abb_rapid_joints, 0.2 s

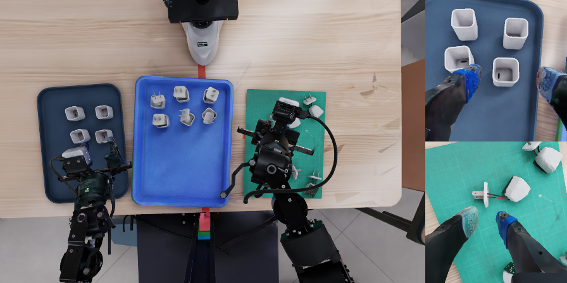R joints 12 15 -26 81 10 -44 -62, 312 -181 74, 39 -30 -87, -34 -93 16, 22. L joints 16 -27 9 82 -32 13 7, 290 253 70, 80 13 -59, 16 -99 1, 56. Camera 298 -14 724, -3 -2 -100, -4 -100 2
T_ROB_R: MoveAbsJ [12.2,15.0,-25.6,80.8,10.5,-43.8,-62.0], vmax, fine, tool0;
T_ROB_R: g_MoveTo 22.0;
T_ROB_L: MoveAbsJ [16.1,-26.7,8.8,82.4,-31.6,13.0,7.1], vmax, fine, tool0;
T_ROB_L: g_MoveTo 55.6;

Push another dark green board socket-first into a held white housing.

T_ROB_R: MoveAbsJ [12.2,12.7,-23.7,73.2,14.5,-41.1,-53.3], vmax, fine, tool0;
T_ROB_R: g_MoveTo 20.5;
T_ROB_L: MoveAbsJ [11.9,-24.4,10.3,72.5,-31.3,10.3,2.0], vmax, fine, tool0;
T_ROB_L: g_MoveTo 56.0;
